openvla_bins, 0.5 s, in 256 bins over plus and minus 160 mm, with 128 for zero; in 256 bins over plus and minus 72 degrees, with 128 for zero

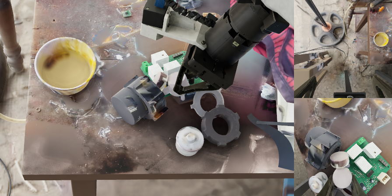R 54 -26 752, -50 48 72, 28 -70 66, 29. L -328 -71 455, -9 -2 100, 100 1 9, 93. Camera 712, 9 -44 -89

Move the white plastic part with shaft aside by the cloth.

147 120 118 129 139 120 62 128 128 128 128 128 128 255
